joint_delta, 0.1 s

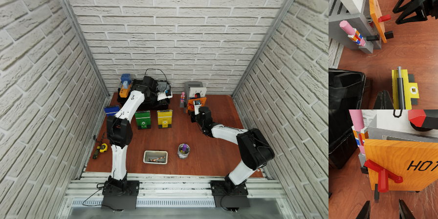R joints 23 97 50 21 12 1, 455 -148 144, 88 15 -44, 20 -98 7, 36. L joints -17 122 119 -56 36 64, 467 60 222, 23 -69 -69, -97 -8 -25, 0. Camera -117 68 885, 62 0 -78, 0 -100 1

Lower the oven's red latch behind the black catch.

R503496515501500497501
